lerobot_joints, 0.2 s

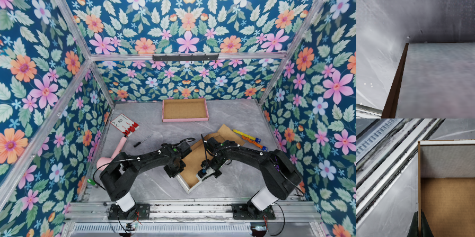R joints 35 94 53 -50 -42 -92, 143 -70 59, -42 51 -75, 79 62 -2, 4. L joints -50 96 60 -50 4 -86, 181 74 37, -3 -8 -100, 59 -80 5, 27. Camera -107 50 910, 61 1 -79, 0 -100 -2
{"right_j1.pos": 34.8, "right_j2.pos": 93.5, "right_j3.pos": 52.6, "right_j4.pos": -49.7, "right_j5.pos": -41.5, "right_j6.pos": -92.2, "right_grip.pos": 4, "left_j1.pos": -49.8, "left_j2.pos": 96.3, "left_j3.pos": 60.2, "left_j4.pos": -50.3, "left_j5.pos": 4.2, "left_j6.pos": -86.3, "left_grip.pos": 28}

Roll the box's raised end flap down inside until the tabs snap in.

{"right_j1.pos": 34.9, "right_j2.pos": 94.3, "right_j3.pos": 52.3, "right_j4.pos": -47.2, "right_j5.pos": -39.9, "right_j6.pos": -91.9, "right_grip.pos": 0, "left_j1.pos": -50.0, "left_j2.pos": 99.2, "left_j3.pos": 61.0, "left_j4.pos": -50.7, "left_j5.pos": 0.0, "left_j6.pos": -86.8, "left_grip.pos": 25}
